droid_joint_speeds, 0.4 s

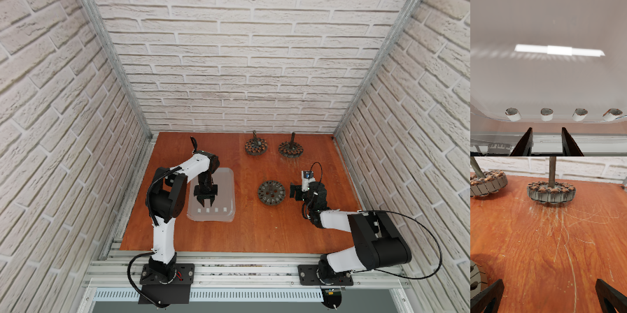R joints 8 85 21 37 8 -1, 370 -274 75, 89 -2 -46, 2 -100 8, 92. L joints -21 119 86 -79 9 -23, 271 173 51, -38 -2 -92, 6 -100 0, 29. Camera -117 58 886, 63 -1 -78, 0 -100 2

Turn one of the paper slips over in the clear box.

[0.00, 0.00, 0.00, 0.00, 0.00, 0.00, 0.00, -0.01, 0.01, -0.08, 0.10, -0.01, 0.01, 0.74]
